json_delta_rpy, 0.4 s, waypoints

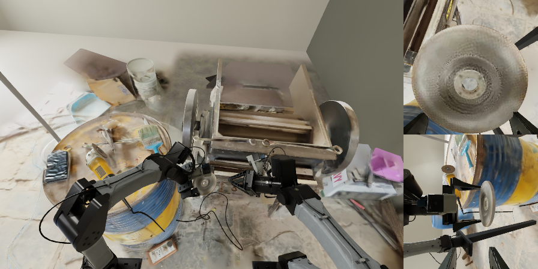R 261 -123 194, 31 83 -46, 6 -50 -86, 36. L 290 16 97, 7 -54 -84, -98 -20 4, 88. Camera -60 4 838, 64 -1 -77, 2 -100 3

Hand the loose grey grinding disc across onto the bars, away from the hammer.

{"right": {"position": {"x": -0.3, "y": 0.2, "z": 0.2}, "rotation": {"roll": 0.1, "pitch": 0.1, "yaw": 0.2}, "grip": 0.40}, "left": {"position": {"x": -0.1, "y": -0.9, "z": 9.9}, "rotation": {"roll": -0.8, "pitch": -1.2, "yaw": 0.0}, "grip": 0.78}}
